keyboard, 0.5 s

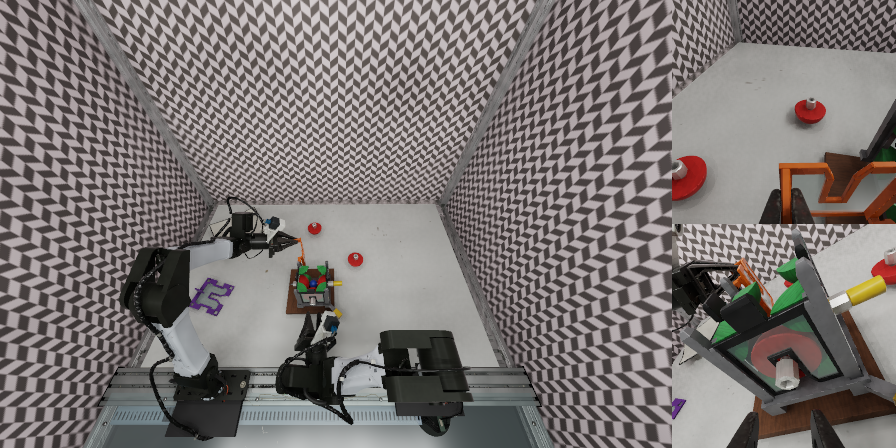R -74 693 207, -15 21 97, 86 51 2, 30. L -156 652 457, 95 25 19, 20 -1 -98, 5. Camera 799, -1 77 63, 100 1 0

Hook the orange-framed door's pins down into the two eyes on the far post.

L> f1 x5
